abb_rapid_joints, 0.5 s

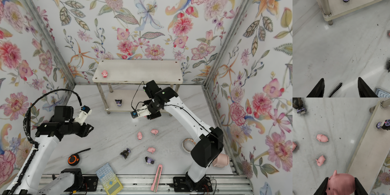R joints 35 98 100 -69 -8 -79, 307 -59 214, 22 33 -92, 87 36 34, 40. L joints 1 58 54 -55 15 22, 249 267 174, 50 -25 -83, -43 -90 1, 55. Camera -125 -57 876, 64 0 -77, 0 -100 0
T_ROB_R: MoveAbsJ [34.7,98.4,99.8,-69.3,-8.2,-78.6], vmax, fine, tool0;
T_ROB_R: g_MoveTo 39.6;
T_ROB_L: MoveAbsJ [0.7,57.9,53.6,-55.1,15.0,21.9], vmax, fine, tool0;
T_ROB_L: g_MoveTo 55.1;

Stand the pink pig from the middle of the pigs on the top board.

T_ROB_R: MoveAbsJ [30.1,101.6,117.3,-70.7,-24.8,-60.9], vmax, fine, tool0;
T_ROB_R: g_MoveTo 35.4;
T_ROB_L: g_MoveTo 55.0;
